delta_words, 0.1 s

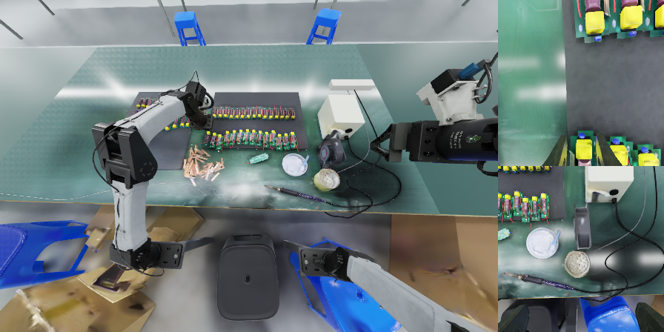R 319 268 166, 4 88 48, 100 -1 -5, 92. L -224 553 462, 2 95 32, 100 1 -9, 26. Camera 591, -2 91 41, 100 3 0

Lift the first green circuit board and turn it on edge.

R right 0 L down 13 near 11 tipnear 3 cw 1 close 1
